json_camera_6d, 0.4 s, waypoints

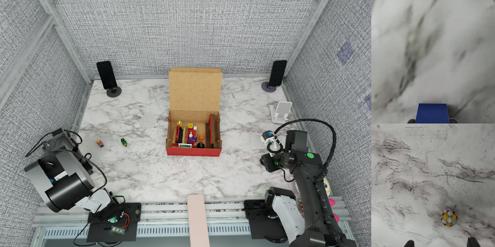R 335 149 826, -12 15 98, 95 -28 16, 40. L -432 216 851, -11 64 76, -74 -57 37, 25. Camera 856, 0 -55 -84
{"right": {"position": [0.335, 0.149, 0.826], "rotation": [-0.302, -0.947, 0.106, 0.946, -0.284, 0.156], "gripper": 0.040}, "left": {"position": [-0.432, 0.216, 0.851], "rotation": [-0.667, 0.518, -0.536, -0.737, -0.566, 0.370], "gripper": 0.025}}

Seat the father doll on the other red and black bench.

{"right": {"position": [0.342, 0.150, 0.833], "rotation": [-0.270, -0.962, 0.048, 0.953, -0.260, 0.154], "gripper": 0.041}, "left": {"position": [-0.432, 0.216, 0.851], "rotation": [-0.666, 0.517, -0.538, -0.738, -0.563, 0.373], "gripper": 0.015}}
